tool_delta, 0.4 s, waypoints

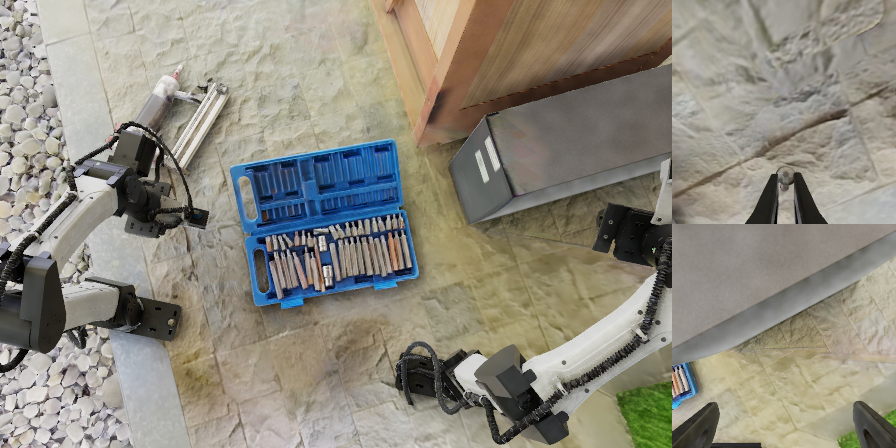R 426 805 174, 10 87 48, 98 0 -21, 94. L -325 1100 246, 17 98 -4, -20 -1 -98, 11. Camera 1136, 0 98 21, 100 0 0

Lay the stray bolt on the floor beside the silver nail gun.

R500500500500500500500 L477490494501503493498
